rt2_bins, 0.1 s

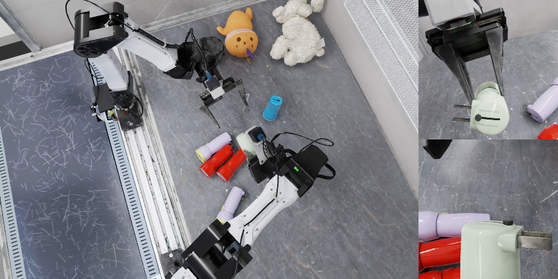R 309 -29 156, -19 75 -63, 97 25 1, 35. L 286 74 187, 15 -98 -11, -96 -12 -26, 93. Camera 112 -235 1051, 10 29 -95, 94 -33 0

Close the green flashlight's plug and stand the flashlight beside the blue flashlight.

0 129 127 128 129 128 132 255 128 126 127 128 127 127 0
